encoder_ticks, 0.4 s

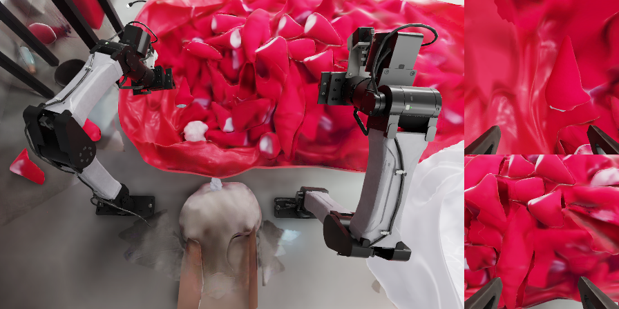R joints -4 65 100 -81 -2 -3, 249 -318 373, 69 -1 -73, 0 -100 0, 80. L joints -15 102 92 -61 7 -21, 384 187 162, 27 -18 -95, 5 -98 20, 91. Camera -102 -75 854, 33 2 -94, 2 -100 -1
2006,2791,3183,1132,2030,2015,80,1873,3209,3091,1352,2124,1808,91

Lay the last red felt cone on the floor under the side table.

2006,2791,3183,1132,2030,2015,81,1826,3302,3171,1353,2117,1766,92
